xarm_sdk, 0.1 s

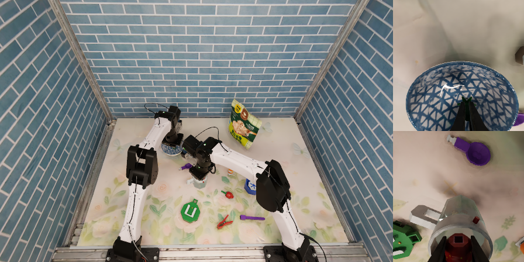R 311 40 82, 8 10 -99, 75 -66 -1, 28. L 492 168 55, 11 -5 -99, -29 -96 2, 6. Camera -112 71 916, 63 -2 -77, -2 -100 1
right.set_servo_cartesian([310.8, 40.2, 82.2, -179.7, -7.1, 48.6])
right.set_gripper_position(261)
left.set_servo_cartesian([492.0, 168.5, 54.6, 178.9, -7.2, -16.7])
left.set_gripper_position(57)

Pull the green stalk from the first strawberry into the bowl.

right.set_servo_cartesian([316.7, 40.8, 89.0, -179.8, -8.5, 47.6])
right.set_gripper_position(247)
left.set_servo_cartesian([496.0, 171.5, 59.5, 179.8, -8.4, -15.3])
left.set_gripper_position(30)
